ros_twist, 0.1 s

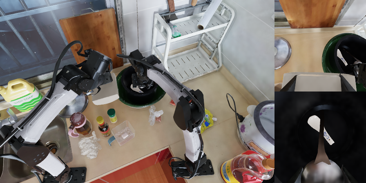R 405 -86 162, 31 5 -95, 9 -100 -3, 57. L 354 99 312, 70 0 -71, 16 -97 17, 60. Camera -112 -47 875, 55 -2 -83, -5 -100 -1

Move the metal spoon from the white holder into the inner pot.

right_twist: {linear: {x: 0.000, y: 0.000, z: 0.000}, angular: {x: 0.05, y: -0.01, z: 0.00}}
right_gripper: {position: 0.050}
left_twist: {linear: {x: 0.000, y: 0.000, z: 0.000}, angular: {x: 0.00, y: 0.00, z: 0.00}}
left_gripper: {position: 0.050}
